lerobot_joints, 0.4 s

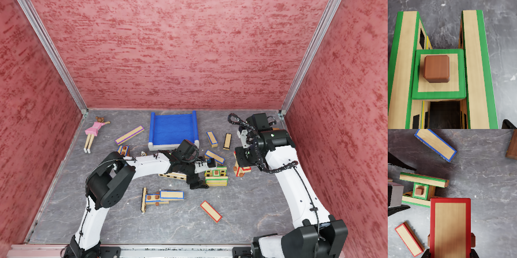R joints 9 78 80 -72 -5 0, 283 -246 214, 32 13 -94, 19 -98 -7, 31. L joints -44 124 82 -12 32 35, 306 -117 32, -2 -71 -70, -100 1 3, 88. Camera -126 -62 893, 64 0 -77, 0 -100 0
{"right_j1.pos": 9.3, "right_j2.pos": 78.0, "right_j3.pos": 79.7, "right_j4.pos": -72.2, "right_j5.pos": -4.6, "right_j6.pos": -0.1, "right_grip.pos": 32, "left_j1.pos": -44.3, "left_j2.pos": 124.5, "left_j3.pos": 81.9, "left_j4.pos": -12.4, "left_j5.pos": 32.0, "left_j6.pos": 35.0, "left_grip.pos": 92}

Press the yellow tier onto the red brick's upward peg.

{"right_j1.pos": 9.3, "right_j2.pos": 78.0, "right_j3.pos": 79.7, "right_j4.pos": -72.2, "right_j5.pos": -4.6, "right_j6.pos": -0.1, "right_grip.pos": 0, "left_j1.pos": -44.8, "left_j2.pos": 124.9, "left_j3.pos": 83.5, "left_j4.pos": -12.3, "left_j5.pos": 30.3, "left_j6.pos": 33.9, "left_grip.pos": 93}
